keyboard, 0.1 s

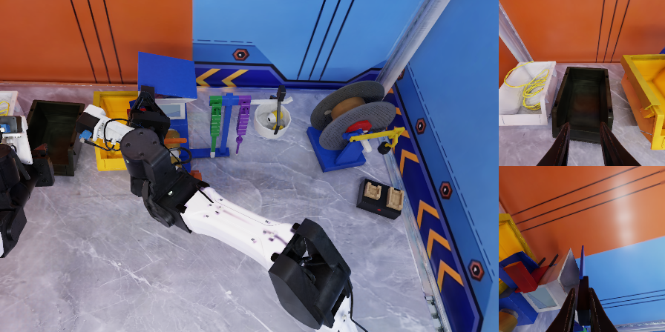R -123 573 471, -18 2 98, 29 -96 7, 17. L -353 706 423, -12 44 89, 99 2 13, 36. Camera 847, 12 85 51, 99 -14 0

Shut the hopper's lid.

R> f4 w1 l2 x1 L> x1
